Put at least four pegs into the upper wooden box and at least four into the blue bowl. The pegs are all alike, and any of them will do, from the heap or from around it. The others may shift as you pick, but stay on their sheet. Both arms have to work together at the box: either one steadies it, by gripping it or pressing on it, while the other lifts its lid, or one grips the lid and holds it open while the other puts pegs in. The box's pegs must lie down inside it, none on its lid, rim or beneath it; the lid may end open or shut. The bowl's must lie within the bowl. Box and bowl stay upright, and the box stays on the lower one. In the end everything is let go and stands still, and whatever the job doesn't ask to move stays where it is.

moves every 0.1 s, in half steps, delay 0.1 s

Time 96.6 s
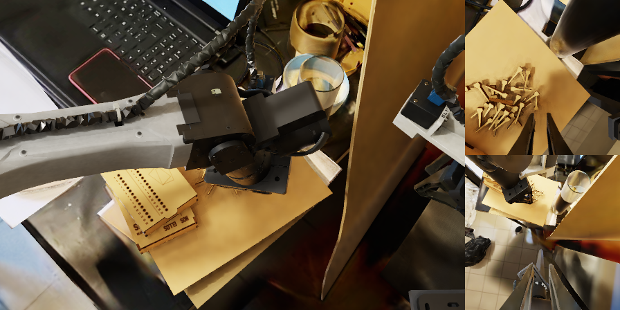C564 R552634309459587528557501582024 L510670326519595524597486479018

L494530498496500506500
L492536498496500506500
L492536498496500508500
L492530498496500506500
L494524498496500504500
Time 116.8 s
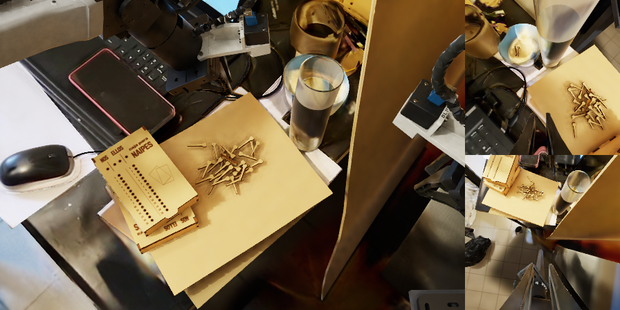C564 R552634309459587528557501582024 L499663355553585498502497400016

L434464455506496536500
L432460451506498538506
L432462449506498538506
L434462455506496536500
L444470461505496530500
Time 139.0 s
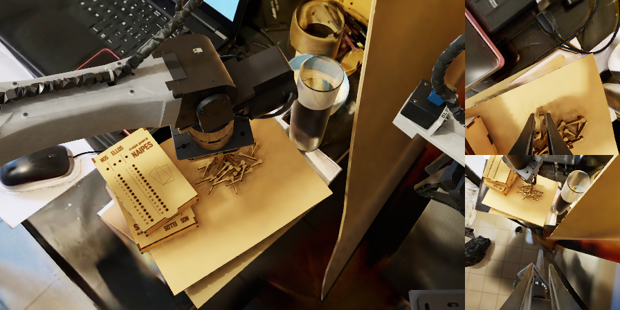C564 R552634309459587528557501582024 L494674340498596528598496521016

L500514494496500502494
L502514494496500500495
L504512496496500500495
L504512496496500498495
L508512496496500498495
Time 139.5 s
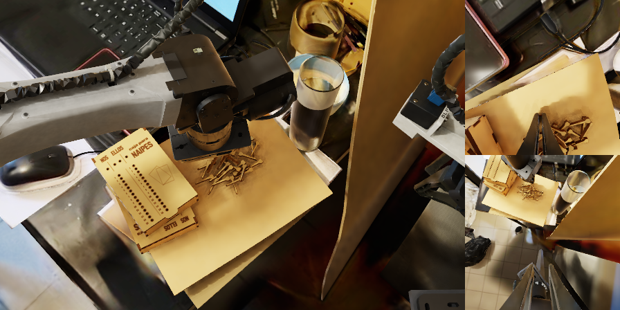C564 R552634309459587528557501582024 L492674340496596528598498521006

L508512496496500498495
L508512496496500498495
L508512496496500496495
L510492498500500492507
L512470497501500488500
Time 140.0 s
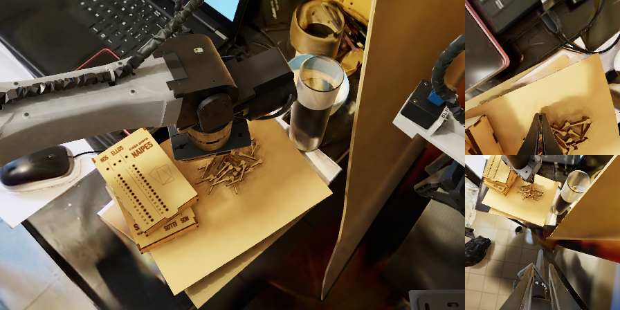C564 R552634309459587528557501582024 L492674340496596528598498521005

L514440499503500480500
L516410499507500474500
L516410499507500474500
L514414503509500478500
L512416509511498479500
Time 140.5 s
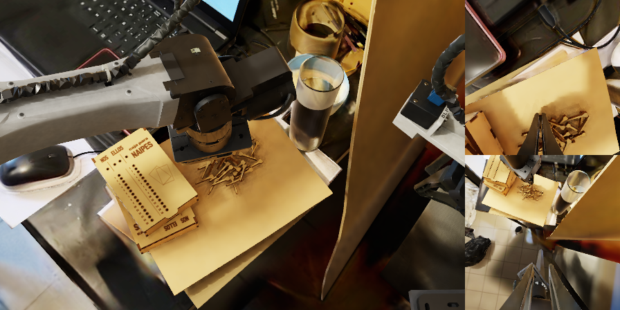C564 R552634309459587528557501582024 L493674338499597525598496521005

L509418512513498481500
L509418514513498481500
L509418516513498481500
L507424514513498483500
L505438512511498485500
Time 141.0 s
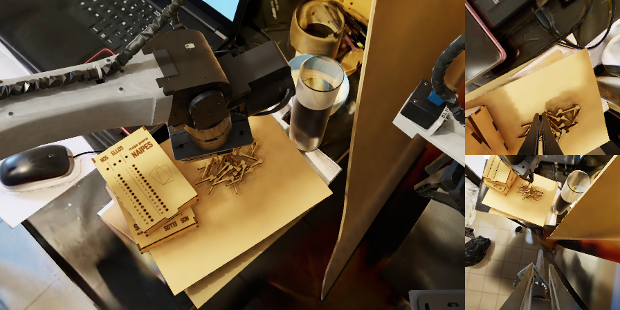C564 R552634309459587528557501582024 L494670338503596526598492520005

L503462512508498492500
L500484510506498498500
L498502506
L500504504
L500504504
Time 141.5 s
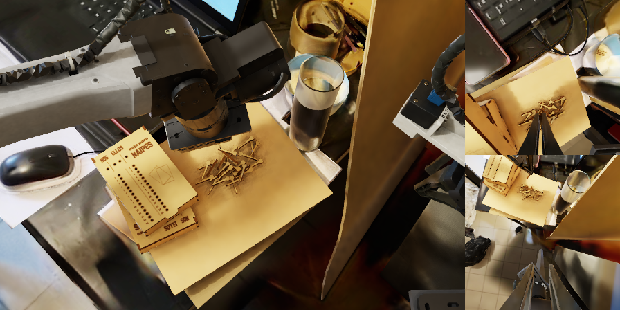C564 R552634309459587528557501582024 L495663339507595530597486520005

L500504502
L502506500
L502506500
L502506500
L500508500
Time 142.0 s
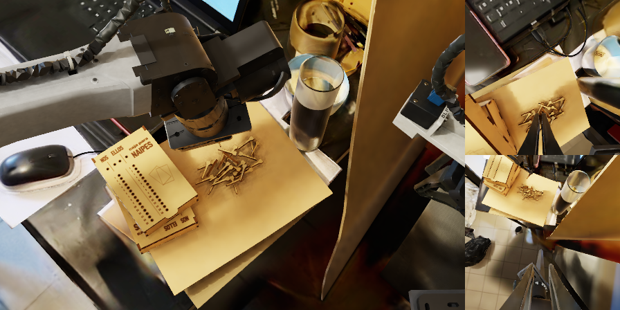C564 R552634309459587528557501582024 L495662340508595531597486520005

L498510498
L498510498
L498510498
L500510506502508500500
L503506516506518498500
L507502524514532493500
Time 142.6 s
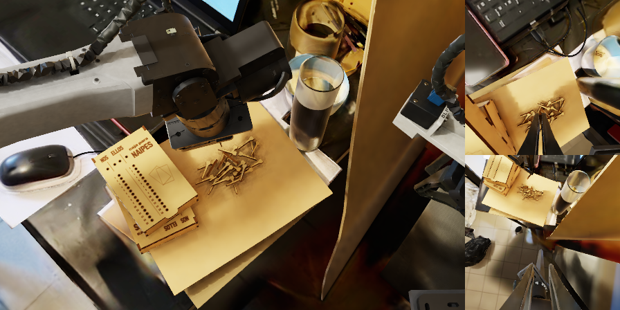C564 R552634309459587528557501582024 L495663340508595531597486519005

L512490531520544491500
L518470543523550483500
L528448549529554477500
L532442549529556475500
L536446544529558475500
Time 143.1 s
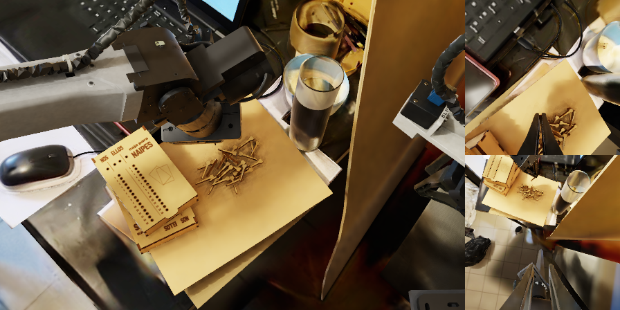C564 R552634309459587528557501582024 L494669344513593534599487498005

L538452542527560475500
L536454540527562475500
L538450540529562475500
L540444540529562473500
L542440538531562473500
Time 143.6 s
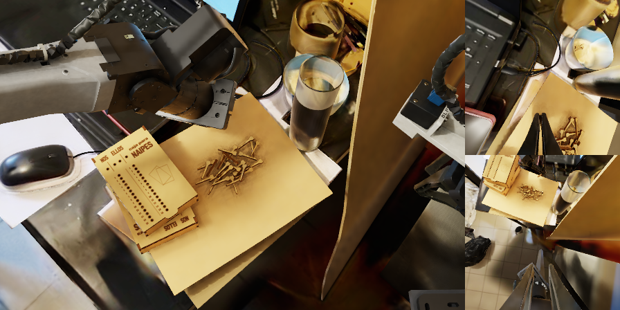C564 R552634309459587528557501582024 L496669353533587537591482463005

L540440536531564473500
L540440534531564473500
L540438532533564472500
L541438530533564470500
L541446526533564472500
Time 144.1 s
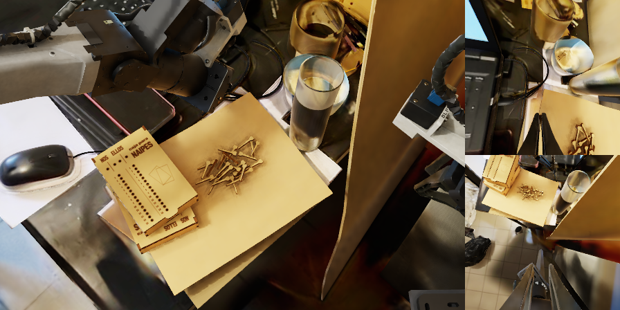C564 R552634309459587528557501582024 L499667361551579534574481435005

L543452520531566475500
L543462518531566477500
L551470518529566477500
L557472519531566477500
L577468518529560475500
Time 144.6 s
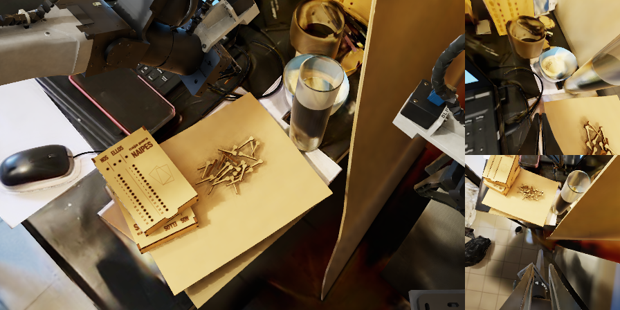C564 R552634309459587528557501582024 L503665366567571524547485413005

L595468518527554477500
L595468512523546479500
L594476500519542481500
L592486488515540485500
L583488480511536487500
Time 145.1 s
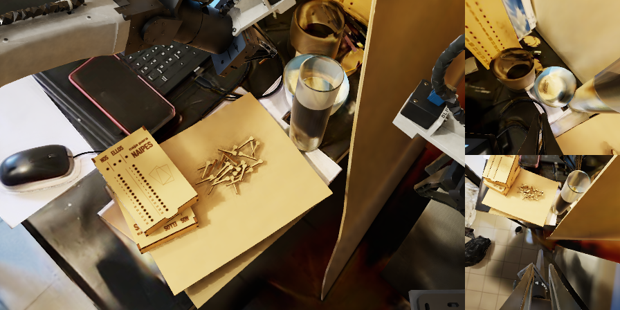C564 R552634309459587528557501582024 L518664374577562516525494403005

L571502477510532490500
L555514477508528492500
L539524484506522492500
L529532487504518492500
L521530485502514492500
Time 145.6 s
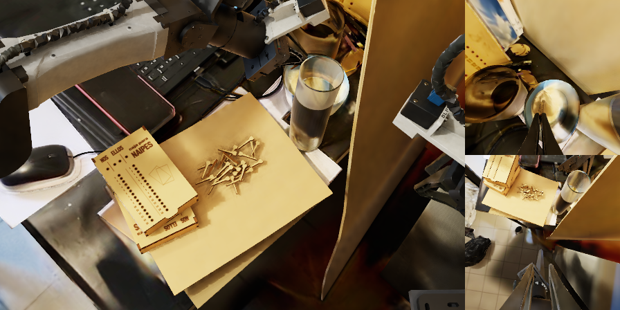C564 R552634309459587528557501582024 L528668373579560510513498401005

L521520487503514488500
L522500489505514486514
L520492489505512486507
L517494487503512488500
L515494487504512490500
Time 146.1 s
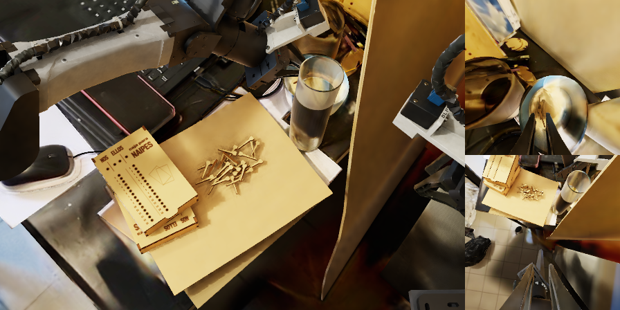C564 R552634309459587528557501582024 L529674373579561508512498401015

L515494487504512490500
L515494485504512490500
L511496487502510492500
L510462490506506490500
L508426496509504488500
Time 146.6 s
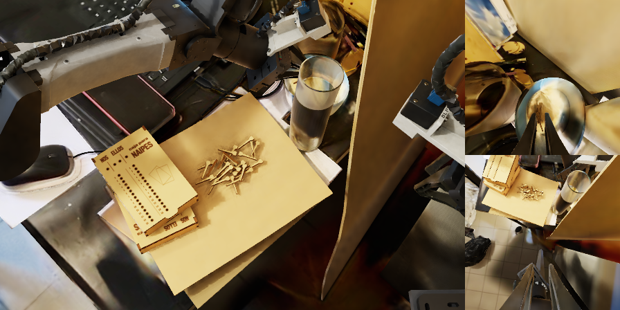C564 R552634309459587528557501582024 L531674371581558506508498400013

L476400499510502490509
L446370501509500488509
L422370500508500490522
L416374510510498490518
L423398518510498492510
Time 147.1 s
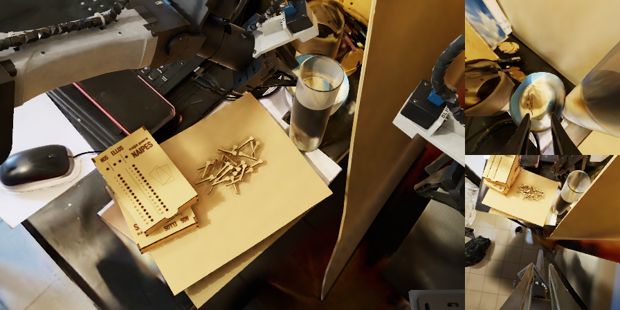C564 R552634309459587528557501582024 L524668367582558503505497400033

L433430513506498496500
L454450504
L462452498504500498511
L466446500504500496511
L464438502506498496507
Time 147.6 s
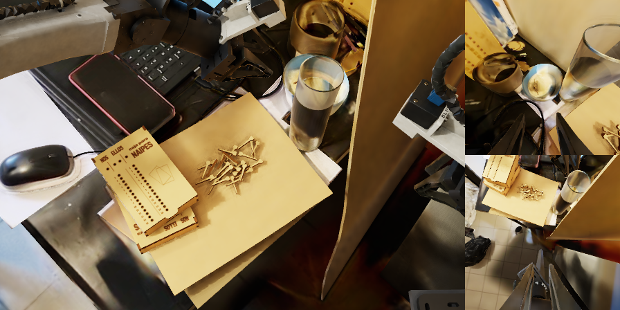C564 R552634309459587528557501582024 L514664369581558503506497400042

L464434506506498494500
L466436506506498496500
L470442505504498496500
L470446503
L468450502
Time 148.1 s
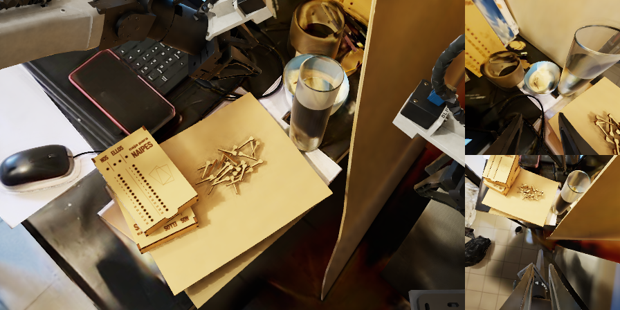C564 R552634309459587528557501582024 L509662369582558503506497400049

L472450501
L478448503
L482448503
L484450501
L484452501
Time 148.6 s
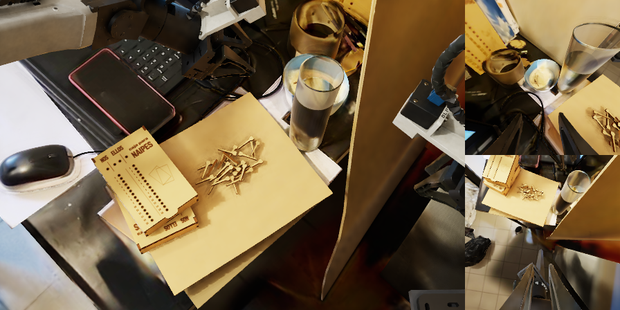C564 R552634309459587528557501582024 L507662368581558503506497400049

L488454503
L492470502
L496492500
L500508500
L500510500
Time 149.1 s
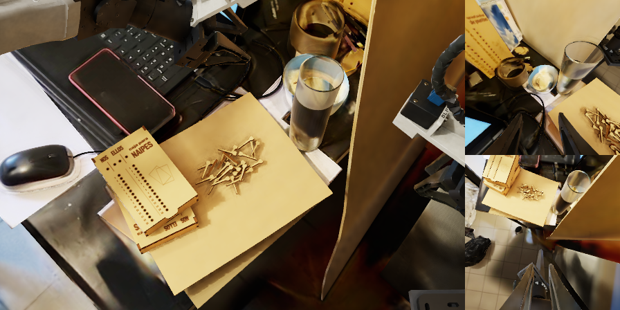C564 R552634309459587528557501582024 L506655369583556505506499400049

L502508500
L502508502
L502506502
L502506502
L502506502
L502506502
L502506502
L502506502
L502506502
L502506502
L502506502
L502506502
L502504502
hold
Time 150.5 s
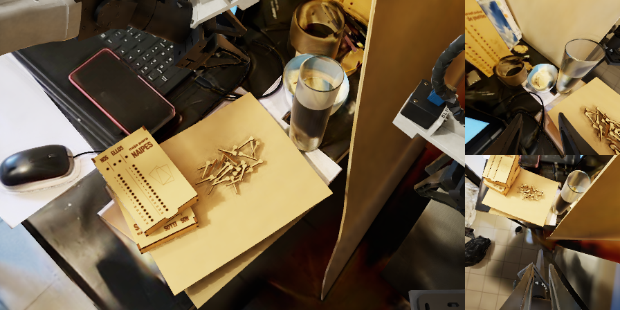C564 R552634309459587528557501582024 L505656369582557504506498400049

hold
L502496502
L502496502
L502496502
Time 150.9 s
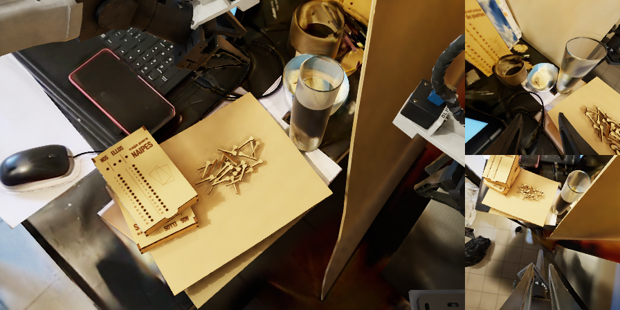C564 R552634309459587528557501582024 L505656369582557504506498400049

done
